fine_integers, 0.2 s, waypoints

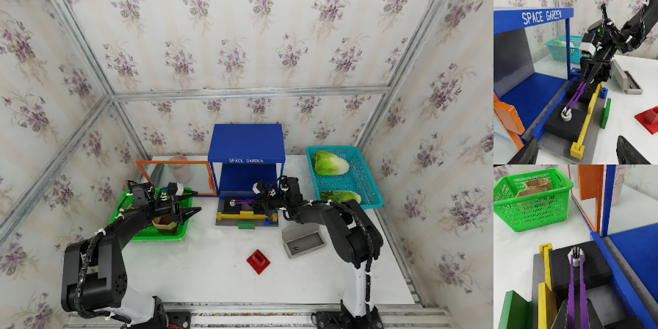R 399 -5 90, 23 91 -34, 96 -28 -10, 14. L 352 205 186, 32 -93 -17, -94 -33 1, 70. Camera -60 -4 860, 66 2 -75, 0 -100 -3
39885,-513,9042,-17182,-12009,-11126,1415,35188,20503,18624,15975,-11227,13402,7022

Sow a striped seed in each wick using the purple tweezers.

39885,-513,9042,-17209,-12099,-11002,1643,35135,20484,18641,15944,-11214,13394,6971
